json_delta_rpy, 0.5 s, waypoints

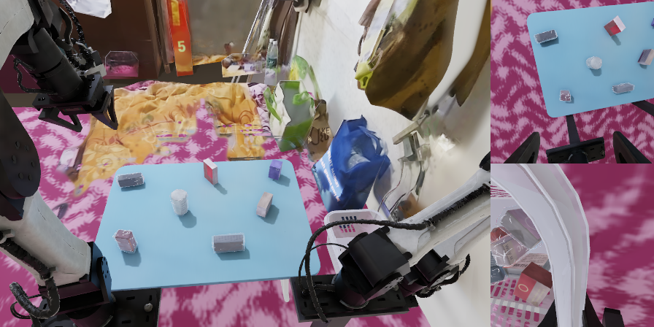R 82 -431 -124, 17 -1 -99, -99 1 -17, 15. L 267 240 330, 21 -18 -96, -13 -98 15, 70. Camera -219 15 670, 72 -10 -68, -10 -99 4

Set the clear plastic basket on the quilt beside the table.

{"right": {"position": {"x": -1.0, "y": 2.9, "z": -30.6}, "rotation": {"roll": 0.9, "pitch": 0.6, "yaw": 0.1}, "grip": 0.00}, "left": {"position": {"x": 0.1, "y": -0.9, "z": 0.1}, "rotation": {"roll": -0.3, "pitch": -0.1, "yaw": 0.2}, "grip": 0.75}}
